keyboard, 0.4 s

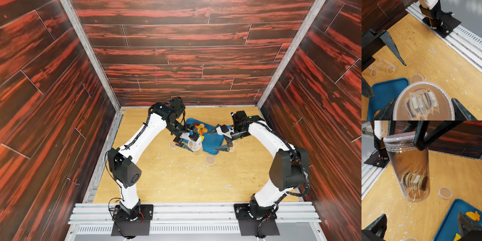R 157 655 399, -92 36 -12, -18 -12 98, 90. L 58 603 351, 71 65 -29, -57 27 -78, 66. Camera 881, -1 77 64, 100 1 0

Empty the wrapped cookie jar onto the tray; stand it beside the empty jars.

R> a27 r13 w1 i3 q6 L> s1 x40
